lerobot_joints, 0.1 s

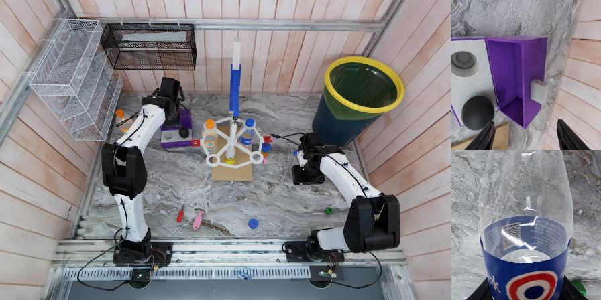R joints 7 81 53 -58 3 5, 240 -283 75, 8 -3 -100, 3 -100 3, 51. L joints -12 116 103 -46 -9 -106, 504 219 149, 53 5 -85, 84 9 53, 60. Camera -130 20 947, 50 -1 -86, -1 -100 1
{"right_j1.pos": 6.9, "right_j2.pos": 81.3, "right_j3.pos": 53.3, "right_j4.pos": -58.0, "right_j5.pos": 2.6, "right_j6.pos": 4.9, "right_grip.pos": 56, "left_j1.pos": -11.9, "left_j2.pos": 116.1, "left_j3.pos": 102.8, "left_j4.pos": -46.1, "left_j5.pos": -8.9, "left_j6.pos": -105.6, "left_grip.pos": 66}

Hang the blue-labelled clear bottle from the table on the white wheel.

{"right_j1.pos": 11.8, "right_j2.pos": 69.4, "right_j3.pos": 46.3, "right_j4.pos": -57.6, "right_j5.pos": 7.4, "right_j6.pos": 9.9, "right_grip.pos": 12, "left_j1.pos": -10.5, "left_j2.pos": 122.0, "left_j3.pos": 109.4, "left_j4.pos": -48.7, "left_j5.pos": -7.5, "left_j6.pos": -104.0, "left_grip.pos": 67}
